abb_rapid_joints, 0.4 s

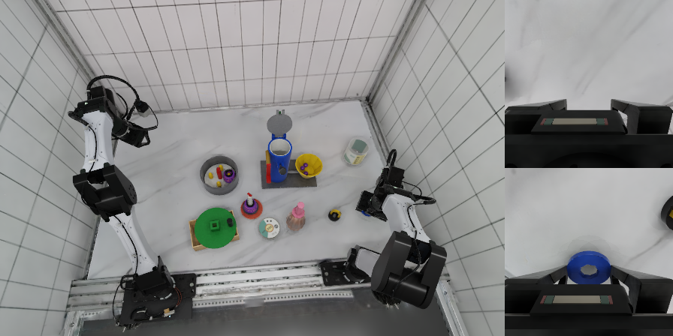R joints -26 67 33 -40 1 4, 199 -404 40, 24 -14 -96, 49 87 0, 53. L joints 15 127 129 -77 14 43, 479 385 166, 30 -17 -94, 51 86 0, 56. Camera -121 13 933, 50 -2 -86, -7 -100 -2
T_ROB_R: MoveAbsJ [-25.6,67.1,33.3,-39.6,1.4,3.6], vmax, fine, tool0;
T_ROB_R: g_MoveTo 53.4;
T_ROB_L: MoveAbsJ [14.5,127.4,129.0,-77.0,13.8,43.0], vmax, fine, tool0;
T_ROB_L: g_MoveTo 56.2;

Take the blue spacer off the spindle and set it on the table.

T_ROB_R: MoveAbsJ [-25.2,67.6,32.2,-37.6,2.3,3.9], vmax, fine, tool0;
T_ROB_R: g_MoveTo 49.5;
T_ROB_L: g_MoveTo 56.3;
